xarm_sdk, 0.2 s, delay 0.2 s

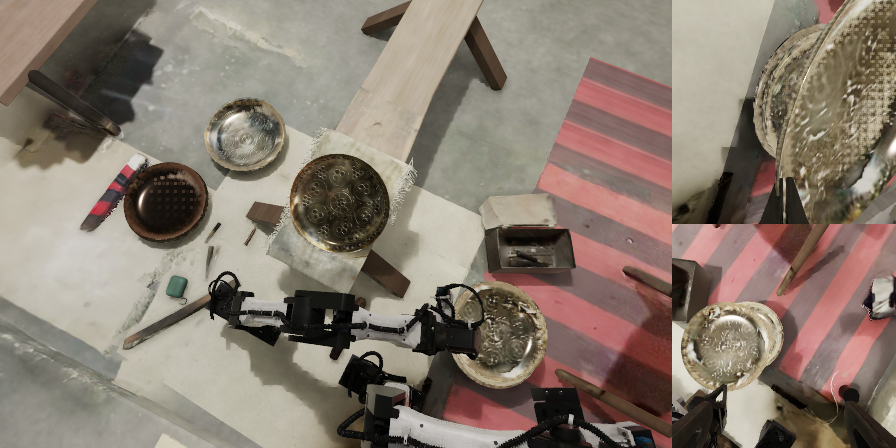R 116 -456 472, 28 -40 -87, -83 -56 0, 94. L 206 -301 175, 26 -45 -86, 37 -77 52, 3. Camera 67 -32 1218, 24 13 -96, 47 -88 0
right.set_servo_cartesian([115.5, -455.7, 471.7, -179.7, -29.4, -56.1])
right.set_gripper_position(850)
left.set_servo_cartesian([205.7, -301.4, 174.7, 148.8, -1.8, 26.7])
left.set_gripper_position(23)

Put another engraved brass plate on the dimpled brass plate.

right.set_servo_cartesian([115.6, -455.7, 471.7, -179.6, -29.4, -56.2])
left.set_servo_cartesian([214.5, -356.4, 168.0, 141.7, -3.0, 24.8])
left.set_gripper_position(0)
